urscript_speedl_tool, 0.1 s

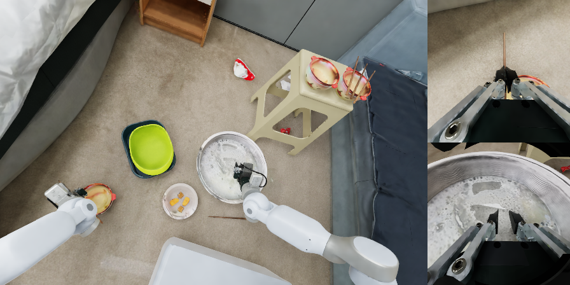R 376 942 292, 5 67 74, 100 0 -7, 25. L -323 948 122, -38 87 32, 65 0 76, 5. Camera 1025, 24 90 38, 97 -26 0

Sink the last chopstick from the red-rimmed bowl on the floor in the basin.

speedl(in_tool([0.048, 0.002, -0.053, 0.00, 0.00, 0.00]), a=5) # right
rq_move(189) # right
speedl(in_tool([0.037, 0.002, -0.079, 0.00, 0.00, 0.00]), a=5) # left
rq_move(249) # left
